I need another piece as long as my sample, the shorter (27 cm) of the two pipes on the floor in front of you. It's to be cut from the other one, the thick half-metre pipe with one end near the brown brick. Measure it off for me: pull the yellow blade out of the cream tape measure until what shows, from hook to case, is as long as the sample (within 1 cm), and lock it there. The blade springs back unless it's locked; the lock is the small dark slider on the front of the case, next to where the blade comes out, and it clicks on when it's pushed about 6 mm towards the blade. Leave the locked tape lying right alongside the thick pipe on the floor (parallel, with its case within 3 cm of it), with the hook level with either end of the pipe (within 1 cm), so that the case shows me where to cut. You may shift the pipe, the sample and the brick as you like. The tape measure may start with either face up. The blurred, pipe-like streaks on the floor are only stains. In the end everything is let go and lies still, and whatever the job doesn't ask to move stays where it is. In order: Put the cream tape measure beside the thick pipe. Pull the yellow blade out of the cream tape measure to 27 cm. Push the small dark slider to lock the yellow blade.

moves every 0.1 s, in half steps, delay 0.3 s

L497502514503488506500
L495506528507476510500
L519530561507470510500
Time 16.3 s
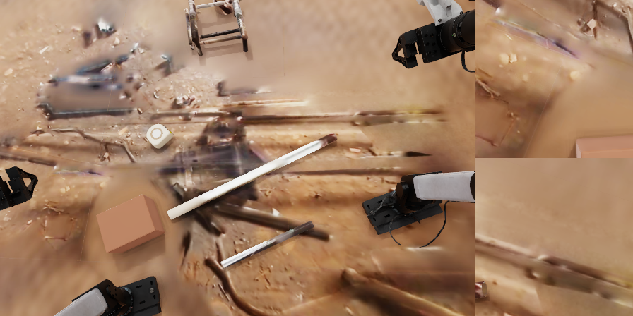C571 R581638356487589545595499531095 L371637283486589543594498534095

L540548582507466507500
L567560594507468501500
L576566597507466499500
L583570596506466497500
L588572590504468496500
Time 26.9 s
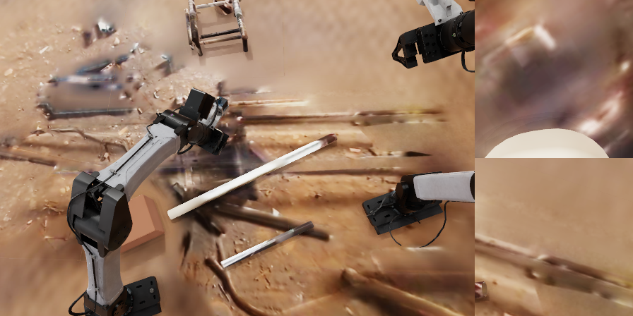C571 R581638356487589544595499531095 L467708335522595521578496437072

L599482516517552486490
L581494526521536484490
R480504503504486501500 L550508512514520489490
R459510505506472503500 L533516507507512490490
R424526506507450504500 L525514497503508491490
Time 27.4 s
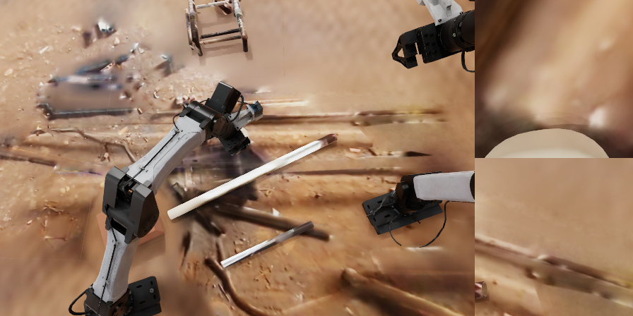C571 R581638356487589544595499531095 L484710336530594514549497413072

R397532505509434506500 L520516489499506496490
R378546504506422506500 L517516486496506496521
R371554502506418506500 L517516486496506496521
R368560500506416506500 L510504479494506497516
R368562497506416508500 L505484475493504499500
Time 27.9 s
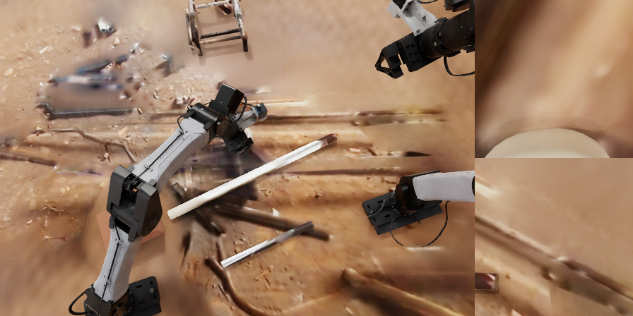C571 R569646355475590537583500555095 L485711338532593517547500412075

R368556494509416511500 L504436476496506493500
R368554491509416514500 L498394476499506490500
R368556485509414514500 L504354490510512470500
R368558483507414516500 L517320506522516452500
R368554483509414520500 L487330516531520432460
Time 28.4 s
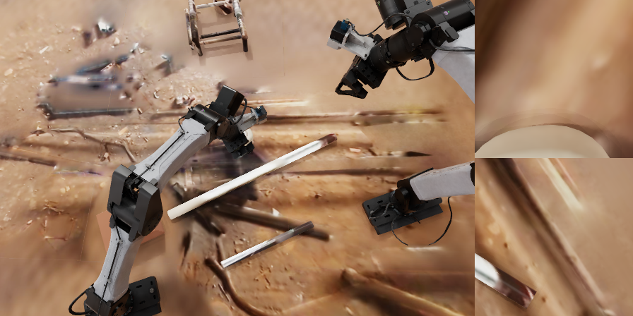C571 R545660353459589517545503589095 L484713335530594512546497411091

R367546484509416523500 L461356520536524421460
R368546483509416525500 L424400515539528418460
R368544483507416527500 L411420516547530418480
R373546484509422525500 L414428513556532420489
R378550484507430524500 L421424509563532422500
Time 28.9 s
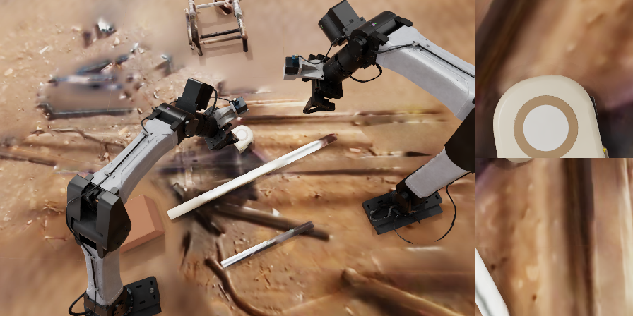C571 R522675349451587493495505600095 L473695335557580517540491409043

R397548485507448518500 L441436506552524442500
R415546486506464514500 L453454502538514462500
R448534482500480508500 L482460502525510480500
R472526478496490504500 L501470496513508490500
R483512483494494503500 L513468496510508493500
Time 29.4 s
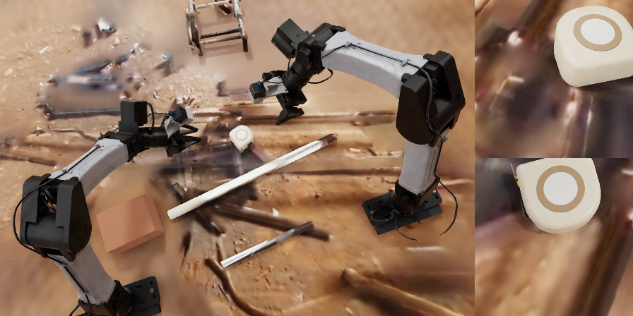C571 R502688347451584476457501590095 L449698336581553527535493407033

R490506485494496503500 L514468497510508493500
R493506484493496501500 L514468497508506491500
R494506486493496501500 L514466497507506493500
R493506484493496501500 L513468496507506493500
R493506484493496501500 L513468496507506493500
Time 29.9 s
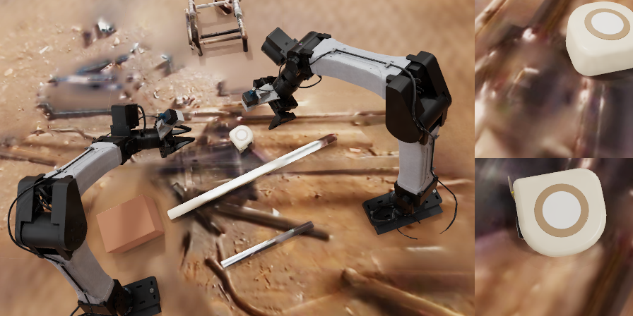C571 R499690346451583475455499589095 L447699336581551528535495406033

R494506486493496501500 L513466496507506493500
R494506486493498501500 L516468496507506493500
R493506484493496501500 L514468494507506493500
R494506486493496501500 L513468496507506493500
R496506484493496501500 L513466496507506493500
R496508484493496501500 L514466497507506493500
R494506483493496501500 L514466497507506493500
R494506483493496501500 L514466497507506493500
R496508484493496501500 L514466497507506493500
R496508484493496501500 L514466497507506493500
R494506483493496501500 L514466497507506493500
R494506483493496501500 L511468497508506494500
R496506484493496501500 L510474499507504496500
R496506484492496500500 L506484500506502497500
R496506484492496500500 L503494500
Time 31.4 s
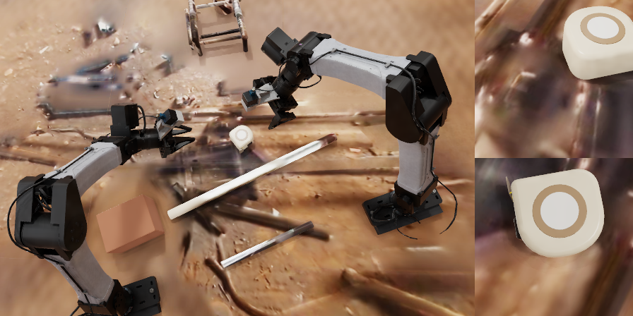C571 R499690346450583476455499589095 L448697335583549527533496406033

R494506483493496501500 L503498500
R496506484493496501500
R496506484493498501500
R494506483492496500500
R480520486494498503500
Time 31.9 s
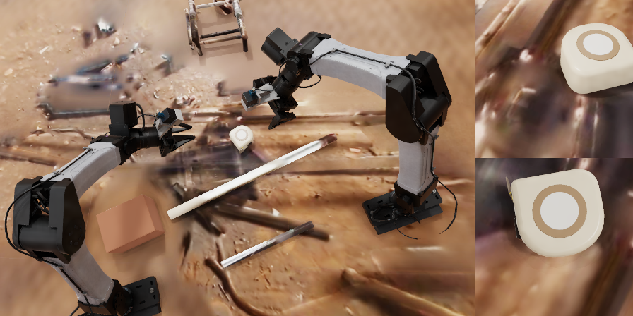C571 R499690346450583476455499589095 L449694336583548528533498405033

R465530488497500503500
R445552479499498504500
R432570472
R438578467496498499500
R445576468496498499500
R460562475
R470550482
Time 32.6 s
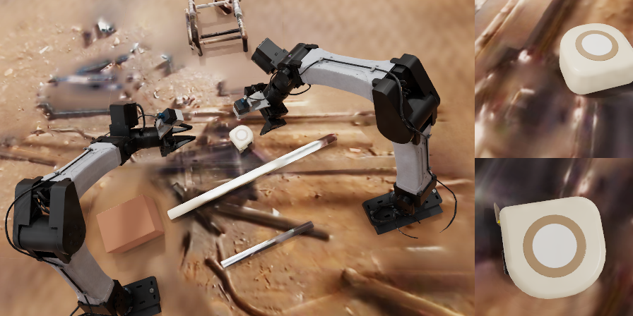C571 R490699342450583475452498588095 L449695336584548527532498405033

R476542485496500499500
R482540485
R487534482494500497500
R491524483494500497500
R496518484494500497500
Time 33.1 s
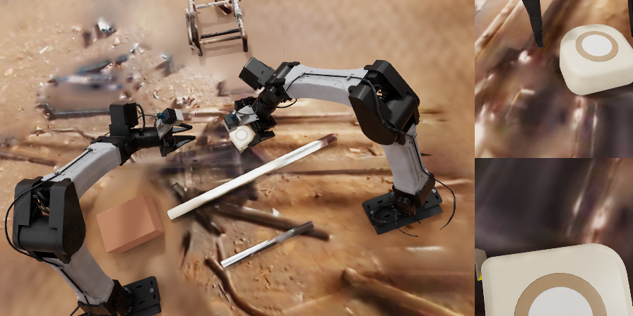C571 R484708339450583474451498587095 L449694336584548527532498405033

R498516487494500497500
R500516489494500497500
R501518487494498497500
R501518487493498496500
R501518487493500496500
R501516487494500497500
R500514489494500497500
R500512489494498497500
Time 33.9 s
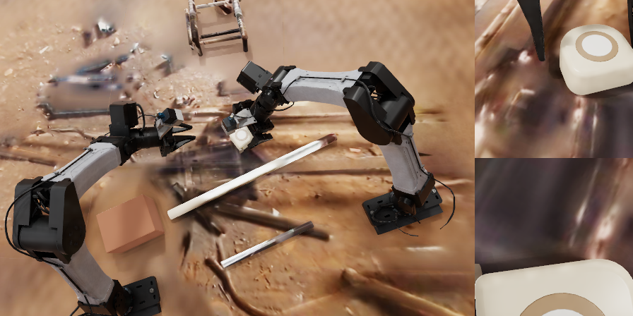C571 R483709338450583473451499587095 L449694336584548527532498405033

R500512489494498497500
R500512489494498497500
R498512487494498497500
R500512489494500497500
R500512489494498497500
R500512489494498497500
R500512489494500497500
R500512489494498497500
R500512489494498497500
R498512487494498497500
R500512489494498497500
R500512489494498497500
R500512489494498497500
R500512489494500497500
R500512489494498497500
R500510489
R500508489
R500506489
R497504489
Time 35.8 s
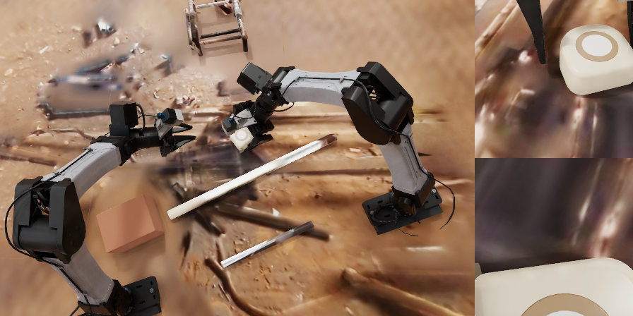C571 R484710338451583473451499587095 L449694336584548527532498405033

R499506490
R497504489
R499506490
R499504490
R499504490
R499504490
R499504490
R497504489
R499504490
R497500492
R497496494
R496496496
R496496496499500501462
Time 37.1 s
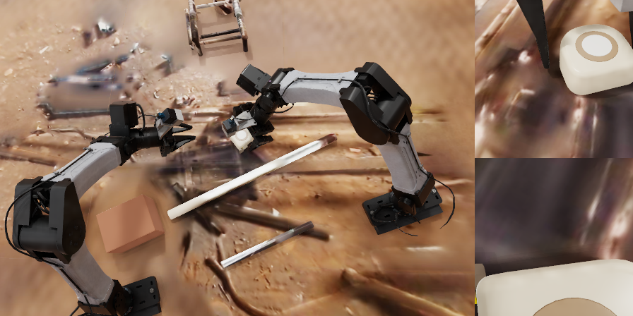C571 R484711337452583472451501587095 L449694336584548527532498405033

R496496496499500501462
R496496496499500501479
R496496496499500501488
R497496497499500501488
R496496496499500501488
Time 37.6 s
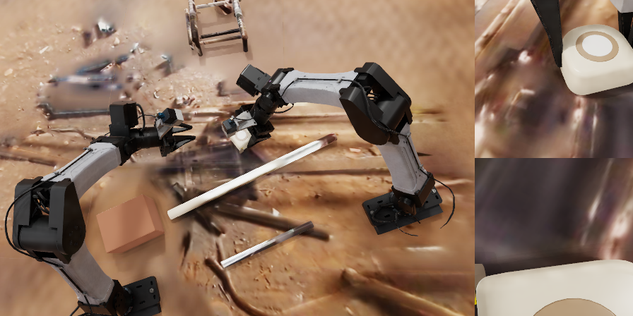C571 R484711337452583472451501587069 L449694336584548527532498405033

R492470503500504503490
R486446509503506506490
R482436521507522510490
R473428536514536514490
R473422547517560520490
R474418553520578525490
R482424550516588524490
R486430548514592523490
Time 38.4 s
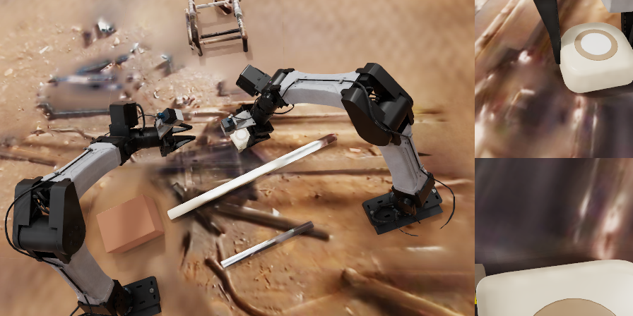C571 R484710338451585479463502593069 L449694336584548527532498405033

R492436545513594521490
R497440542513596521490
R502440541513596521490
R502440541516598521490
R505438541517598520490
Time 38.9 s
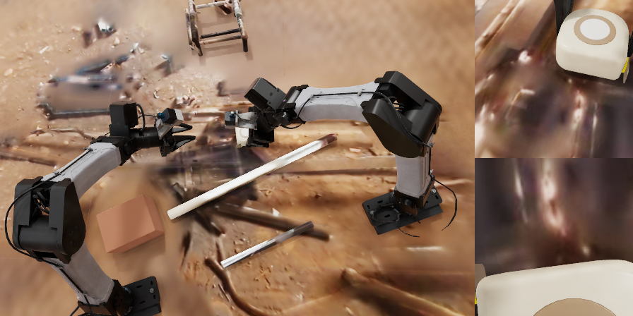C571 R489710338451587507512499599069 L449694336584548527532498405033

R509442540519596518490
R512452540517596514490
R517462537516596510490
R520464534517596506490
R521466532518594504490
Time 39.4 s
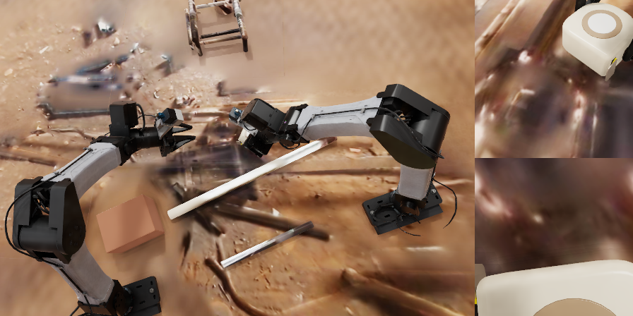C571 R492710337463587532559495581069 L449694336584548527532498405033

R516468530520590506490
R514466528518588507490
R496468530518576513490 L517508517501498501500
R480470531519564518490 L534514537503494503500
R478484531517542520490 L571524550506494503500
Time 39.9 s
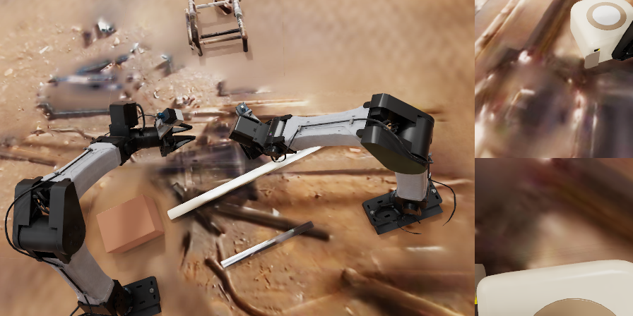C571 R494710336486587547590492543069 L449694336584548527532498405033

R478496528517526517490 L599534562503494503500
R490496527517514511490 L609550557501496501500
R497502525514510506490 L605558553
R502498521513506501490 L580560545499494501500
R504496521511506500490 L558560541499494501500
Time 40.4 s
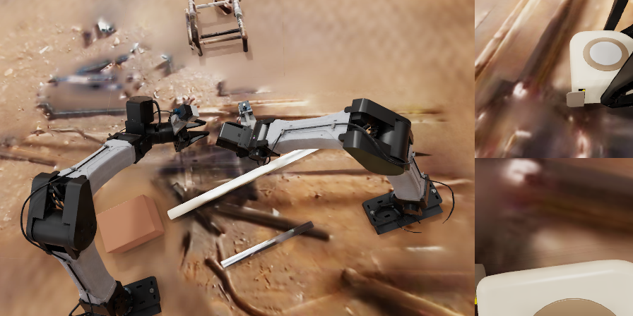C571 R491711337491586551598498521069 L464696340584547526530500404033

R506496520511504500490 L538556532499494501500
R506494520511504500490 L528554525
R506494520511504500490 L517544517499496501500
R506492520511504500490 L509532514
R506492520511504500490 L502524516
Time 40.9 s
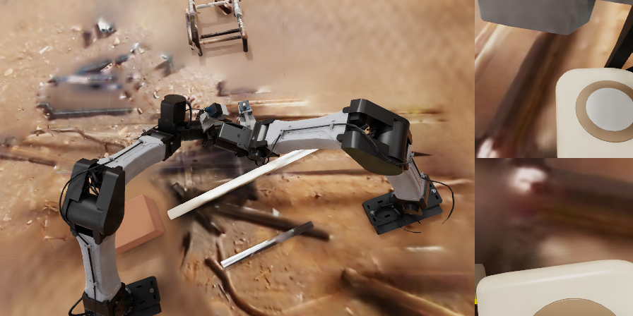C571 R490711337490585551598499520069 L478705343585547524528498404033

R506492520511504500490 L500520517
R506492520511504500490 L500520517
R506492520511504500490 L499522516
R506492520511504500490 L499522516
R506492517508504500490 L499522516
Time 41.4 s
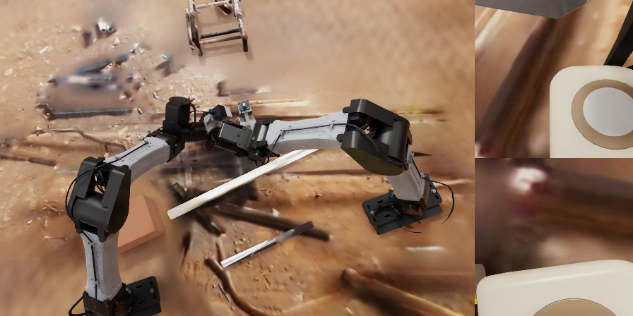C571 R490711337490585552598499520069 L479706343585547524528497404033

R504492513508502500490 L499522516
R501492510506502500490 L499522516
R501492510 L499520513
R500492508 L497514509
R500492508 L499506507
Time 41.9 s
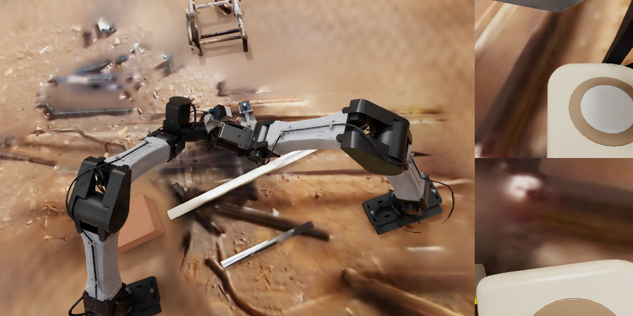C571 R490711338490584554598499519069 L479707343585547524528498404033

R500492508 L500500506
R500492508 L499500504
R500492508
R500492508
R500492506
